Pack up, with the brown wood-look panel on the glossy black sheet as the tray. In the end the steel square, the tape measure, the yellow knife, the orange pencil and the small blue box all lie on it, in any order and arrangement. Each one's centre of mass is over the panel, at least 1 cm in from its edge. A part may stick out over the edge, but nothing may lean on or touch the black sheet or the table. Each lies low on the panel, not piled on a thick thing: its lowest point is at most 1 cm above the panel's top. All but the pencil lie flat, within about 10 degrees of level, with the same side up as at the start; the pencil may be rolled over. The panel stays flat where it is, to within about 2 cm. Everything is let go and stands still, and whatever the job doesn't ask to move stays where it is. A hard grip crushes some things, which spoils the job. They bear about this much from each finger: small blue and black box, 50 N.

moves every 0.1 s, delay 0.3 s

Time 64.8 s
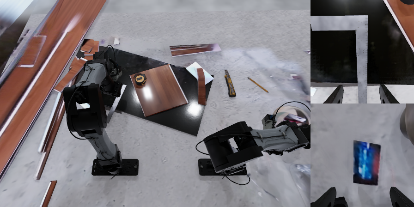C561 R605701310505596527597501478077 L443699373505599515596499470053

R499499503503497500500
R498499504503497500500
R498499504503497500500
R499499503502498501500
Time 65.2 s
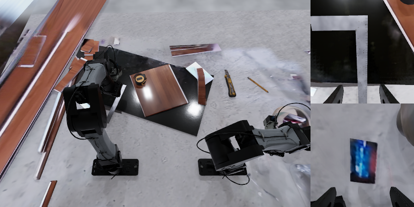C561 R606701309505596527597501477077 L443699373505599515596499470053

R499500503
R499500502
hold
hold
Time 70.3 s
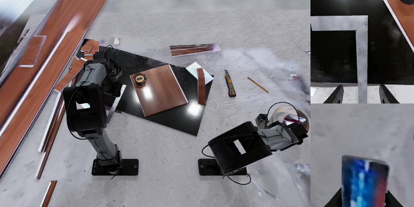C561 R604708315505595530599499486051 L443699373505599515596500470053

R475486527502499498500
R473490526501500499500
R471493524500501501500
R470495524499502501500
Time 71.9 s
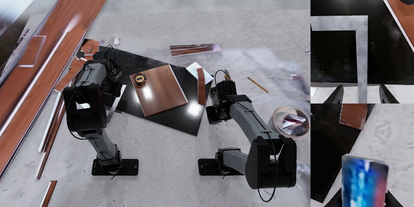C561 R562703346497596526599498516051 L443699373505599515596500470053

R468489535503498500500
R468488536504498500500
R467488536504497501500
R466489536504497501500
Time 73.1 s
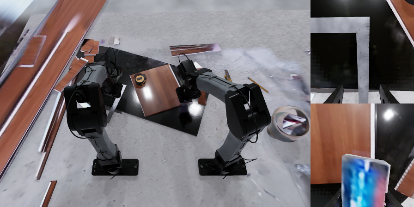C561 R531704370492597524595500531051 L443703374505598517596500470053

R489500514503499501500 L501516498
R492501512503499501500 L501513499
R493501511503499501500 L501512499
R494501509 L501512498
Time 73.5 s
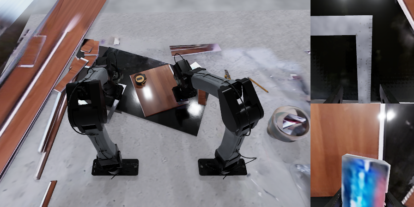C561 R527707374492597524595500533051 L443709375505598517596500470053

R495502507 L501512499
R496502506 L501511498
R496504504 L501511498
R496506503 L501512499
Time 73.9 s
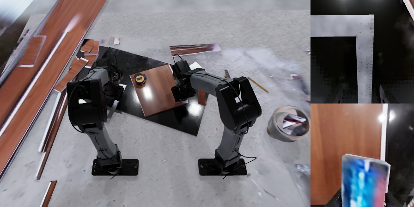C561 R526709376491596526594500533051 L443711375505598517596500471053

R497505503 L501511499
R498504501 L501509498
R498503500 L501506497
R498502500 L501505498
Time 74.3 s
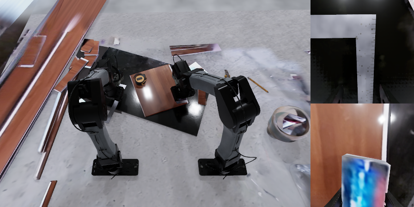C561 R525710377490596527594500533051 L443713375505598517596500471053

R498502500 L501505498
R498502499 L501505498
R499501500 L501505498
L501505498
L501505498
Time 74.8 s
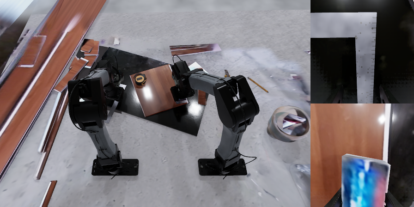C561 R525711377491596527594500533051 L443714375505599516596500471053

L501504498
R500500500500500500519 L501504498498500500495
R500500500500500500519 L501504498499500500495
R500500500500500500511 L501504498498500500490
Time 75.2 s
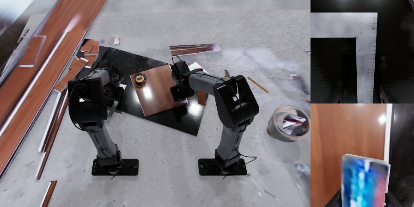C561 R525711377490596527594500533051 L443714375505599516596500472053

L502504498498500499490
L502504497498501499490
L502504497498501499490
L502504497498501499490
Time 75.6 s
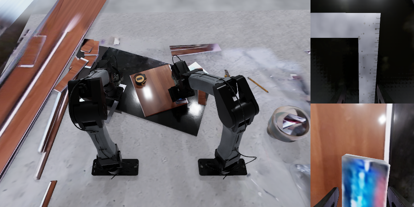C561 R525711377490596527594500533070 L442714375504599517596501472042

L502504497498501499490
L502504496498501499490
L502504496498501499490
L502504496498500499490
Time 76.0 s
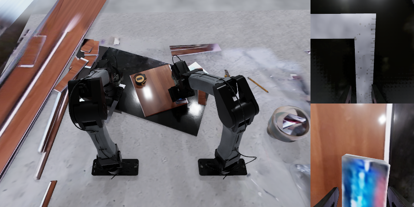C561 R525711377490596527594500533070 L442714376504599517596501472028

L502504496498500499495
L502504496498500499495
R499488502503500501500 L501492500502501499495
R498476505507500503500 L501480503506501500505
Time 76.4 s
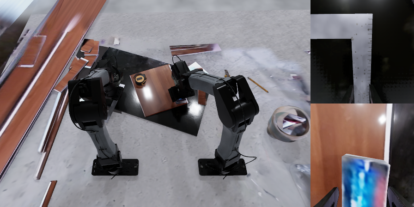C561 R525711377490596527594500533070 L442714376504599517596501472023

R507462504508499503500 L503459504507501500500
R516449503509498503500 L505437504509502500500
R527455502507497503500 L516432515511503500500
R535468506506497503500 L527434529514504500500
R528482504504496502500 L527451525511503500500
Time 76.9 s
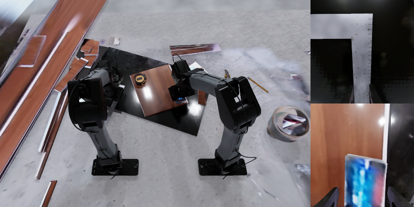C561 R525707377489595529594500534070 L443712372504599513596500472023

R529490500502495502495 L530464520508502500500
R533492498502493502495 L533469520507501500500
R541491500503494502490 L540473522506502500500
R541490501505493502490 L541478522505502500500
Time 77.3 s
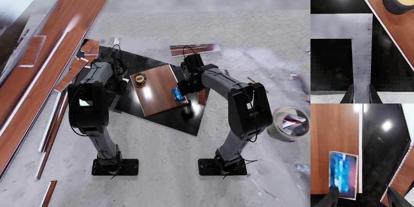C561 R535699380488593534594500534069 L450700376505599515595500468023

R539490502505492502490 L541480521504501500500
R538490502505491503490 L541479521505501500500
R538490502505491503490 L541479522505501500500
R538491502505491503490 L541479522505501500500
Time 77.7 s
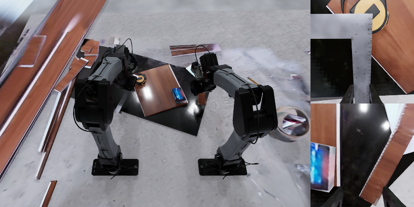C561 R549700380487593533593500536055 L463698380507599514593499463023

R537492501505491502493 L541482522505500500500
R537493502504490502500 L542484521505501500500
R537494503504490503500 L540491520505501500500
R539493507505491503500 L537497520505501500500
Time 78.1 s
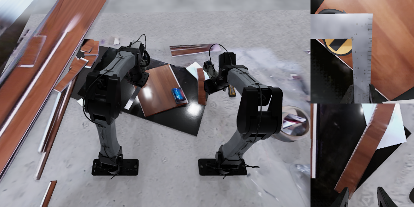C561 R563700382484592535592501540041 L476697384507599511592498460023

R539490510506491502500 L526508517505500500500
R539489511506491502500 L516515515505500500500
R539490510506491502500 L508510513506500500500
R540490510507491502500 L504506507504500500500
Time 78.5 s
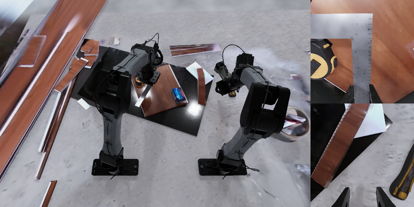C561 R577701381481592534590503544039 L488701388507599509591497458023

R540490510507491502500 L503502504504500500500
R541490510507491502500 L503499505504500500500
R541490510507492502500 L503498505504500500500
R542490510507492502500 L504498505504500500500
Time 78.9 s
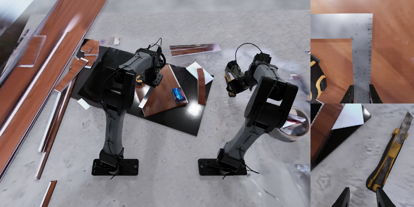C561 R591701383477591534588504548039 L490709391507599510591498458023

R542490510507492501500 L504499505504501500500
R543490510508492501500 L504501504503501500500
R543491509508493501500 L503500504503501501500
R543491508507493501500 L503498503
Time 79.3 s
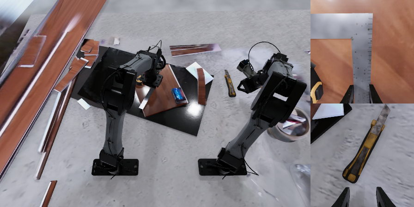C561 R604702385473590534585505552039 L491711391508599511591498458023

R543491508507493501500 L503497503
R543491509508493501500 L503497503
R530491508507494500500 L503497503
R527493507507495500500 L503497503
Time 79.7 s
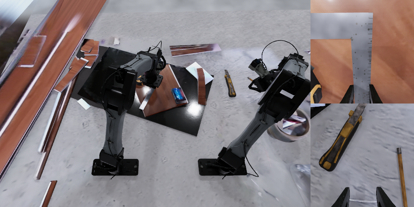C561 R619702387470589535582505556039 L491712391507599512591498458023

R524493506506496501500 L503497503
R526494507506496501500 L503496503
R521494503505498501500 L502496502
R518495504505498501500 L502496502
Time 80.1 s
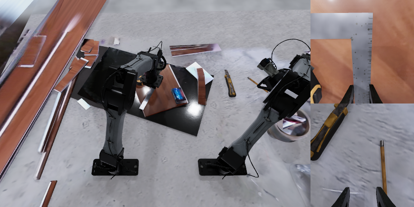C561 R629702388468588535580504560039 L491712391506599512591499458023

R515494504505498501500 L502497502
R515495505505498501500 L501497501
R511495502505499502500 L500497501
R510496502505499501500 L500497501
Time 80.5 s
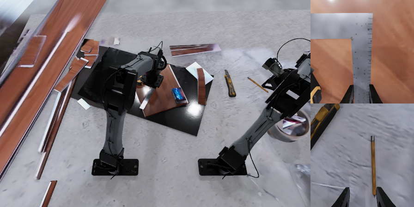C561 R635703389467587536578504562039 L491712392507599513591500458023

R509496502504499502500 L501497501
R508495502504500502500 L500497501
R508498503504500501500 L500497501
R507499503504500501500 L500497501
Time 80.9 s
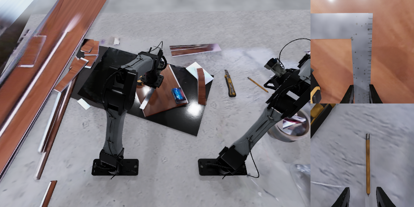C561 R638704390466587536577503564039 L491712392507599513591500458023

R507498503504500501500 L500497501
R506496502504500502500 L500497501
R505494501504500502500 L500497501
R504493501504501501500 L500497501
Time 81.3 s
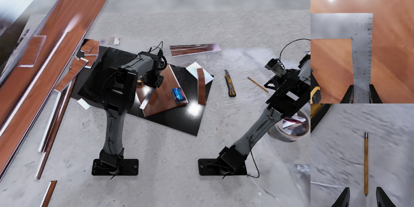C561 R639705391466587536576504564039 L491712392507599513591500458023

R504493501504501501500 L500497501
R503493500503501502500 L500497501
R503493500503501502500 L500497501
R503494501 L500497501
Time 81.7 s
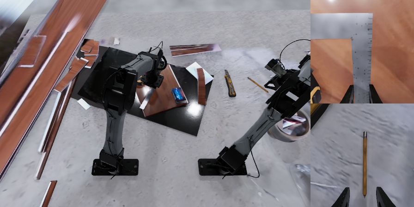C561 R639706391465587536576503565039 L491712392507599513591500458023

R500498501 L500497501
L500497501
L500497501
L501497501
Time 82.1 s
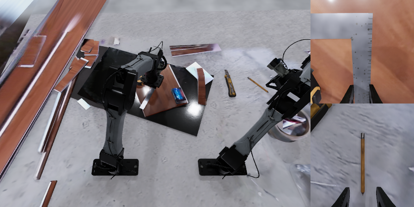C561 R640704391465585539577502564039 L491712392507599513590500457023

L500498501
L500498501
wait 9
L500498500500500499519
L500497500500500499519
L501487502503500498511
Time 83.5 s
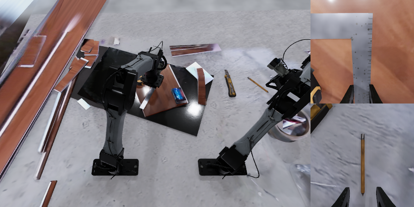C561 R640704391464585540577502564039 L491712392507599513590500457023

L501478504505500498500
L498468502507498497500
L495462500507497497500
L492463496505496497500
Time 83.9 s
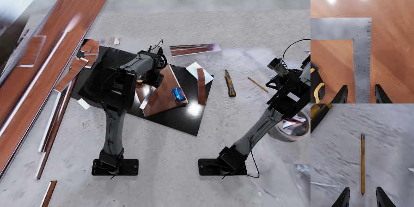C561 R640704391464585540577502564039 L492709393508598516590500457041

R498505503 L484471489502494498500
R496510506 L478477484501493499500
R495513508 L470481480499491499500
R494509508 L475494482497492500500
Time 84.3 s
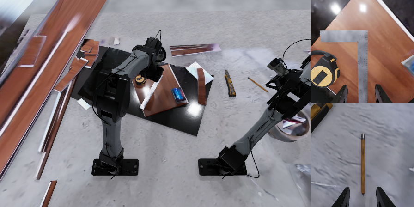C561 R640704391464585539577503564039 L492694393512596527591501458041

R492511510 L474497482497492500500
R492514511 L472499479496492500500
R491518511 L466494476497491500500
R492514508 L474496482497492500500
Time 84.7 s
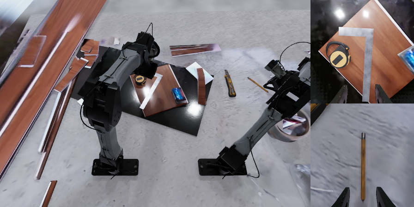C561 R639708392464585539576502565039 L485682389512594533593501463041

R493511506498502501500 L475496482497493499500
R496510505498502501500 L473498480496492499500
R496510504498502501500 L468494477497491499500
R497508504 L476497482497493500500
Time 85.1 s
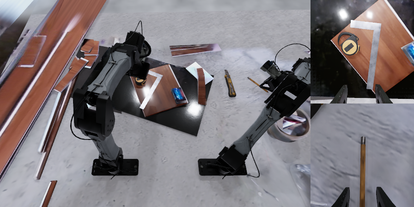C561 R637712395464585540576501565039 L477675384511593536595501469041

R497510503 L477497482497494499500
R497510503 L476500482496494500500
R497511503 L475499482496494499500
R496511503 L480499484497495499500
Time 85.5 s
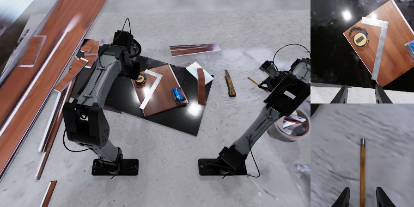C561 R636713396465585540576502565039 L469668378509591540597501477041

R497510503 L487505488496497499500
R497511502 L490508490495498499500
R497511502 L491510491494498499500
R497512502 L491509492495499499500
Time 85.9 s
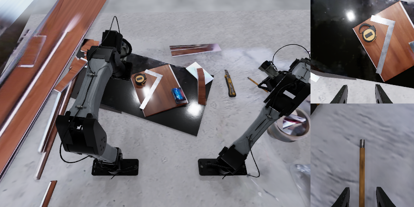C561 R636714396465585540576501565039 L461662373506590543599501484041

R497512502 L493508493496499498500
R497512502 L494507494496499498500
R497512502 L495508494495499498500
R497512502 L495509494495499499500
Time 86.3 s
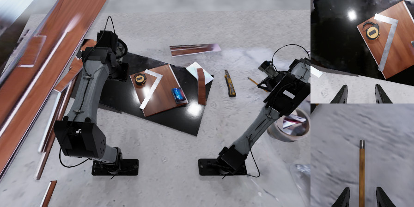C561 R635714397465585540576501565039 L458660371505590543599501486041

R497512502 L496507496496499499500
R497511501 L497507497497500499500
R497511501 L498508499497500499500
R498510501 L499510500496500499500
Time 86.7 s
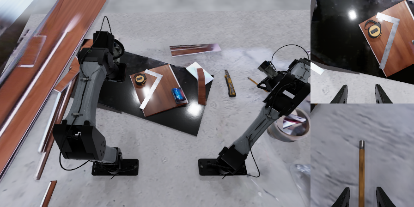C561 R635715397465585540576501565039 L456659369505591542599501488041

R498509501 L500511500496500498500
R498508501 L500511500496500498500
R499505501 L500511500496500499500
R499505500 L501511500496501499500
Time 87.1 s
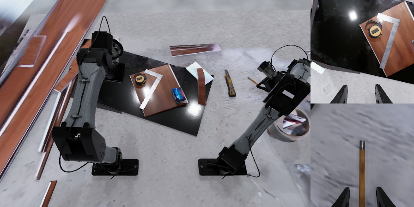C561 R635716397465585540577502564039 L455658369504590543599501488041

R499505499 L501511500496501499500
R499505499 L500510500496500499500
R499504499 L500508499497500500500
R499504499 L500505499
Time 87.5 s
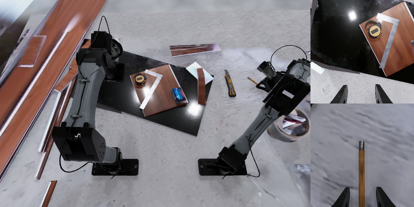C561 R635716398465585540577502564039 L455659369505590543599500488041

R499504499 L500502499
R499505499
R499504499
R499505499
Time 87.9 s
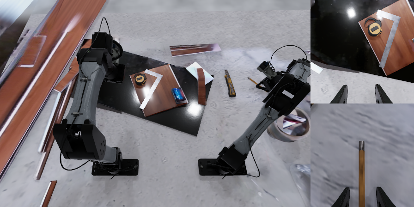C561 R635716398465585540577502564039 L455661369506591540599499488041

R499505499499500500461
R499505499499500500461
R498504498498500500487
R498504498498500500494
R498504498498500500494
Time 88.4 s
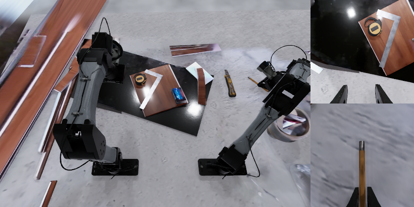C561 R635716398465585540577502563011 L455661369506591540599499488041

R498504498498500500494
R500492500501500498494
R502480501503500496494
R503458502505500494494
R504437502506501492494
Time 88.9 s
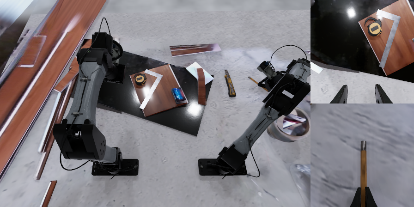C561 R635716398465585540577502563007 L455661369506591540599499488041

R493428503507502492494
R482424506509504492494
R469436508508504495494
R464452509507504497494
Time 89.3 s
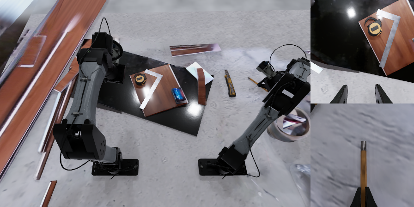C561 R634714397466586538577502563007 L455661368506591540599499488041

R462466508505505498494
R463471506504506499494
R464469506505507499494
R465467508506507498494
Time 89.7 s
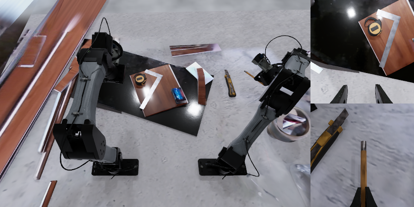C561 R622703398470586541578498562007 L455661368506591540599499488041

R465467508506507498494
R464468508506507499494
R464469508506507499494
R465469508505507499494
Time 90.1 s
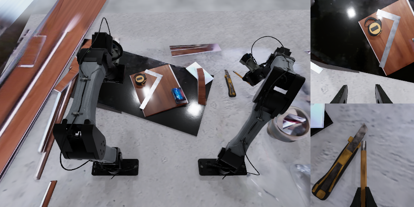C561 R608703398472587540581499559007 L455661368506591540599499488041

R465470509505507500494
R465470510506507500494
R465470509507507500494
R464470509506507500494
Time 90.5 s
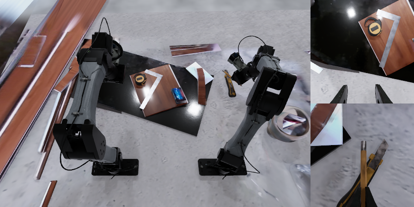C561 R593702399473588540583500556007 L455661368506591540599499488041

R464470509506507500494
R465470511507507500494
R465471510507508500494
R465471510507508500494
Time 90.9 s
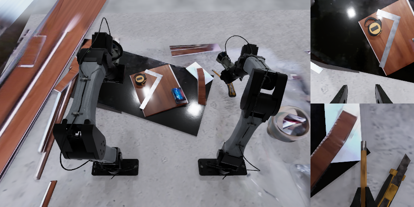C561 R579702400475588540584500554007 L455661368506591540599499488041

R465471510506508501494
R465471511507508501494
R466470512507508501494
R465470511507508501494
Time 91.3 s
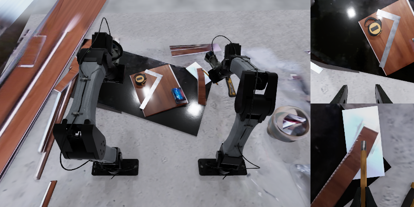C561 R565702400477589540586500551007 L455661368506591540599499488041

R465469512508508501494
R465468514508508502494
R465468515508508502494
R464467518508508502494
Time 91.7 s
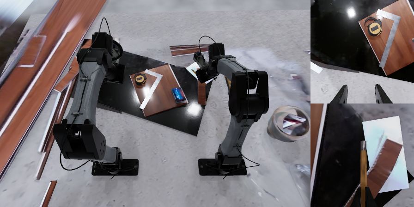C561 R551702400479590539588500547007 L455661368506591540599499488041

R463467521509508503494
R462471521508508503494
R463478520506508503494
R462480520506508503494
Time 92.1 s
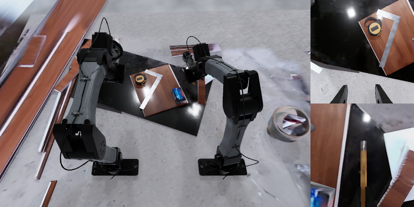C561 R537701400481589541590499544007 L455661368506591540599499488041

R464485521506508503494
R466489522506508503494
R475497523506507503494
R484499523506506503494
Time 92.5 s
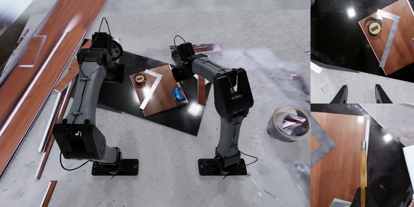C561 R523701402482589542592499540007 L455661368506591540599499488041

R491497523507505503494
R494492523507504503494
R495488522508503503494
R496486519507502503494
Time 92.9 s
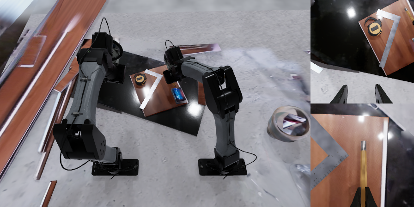C561 R515709404485590541593499536007 L455661368506591540599499488041

R497488517506501503494
R497490515505501502494
R497492515505501502494
R498495515504501502494
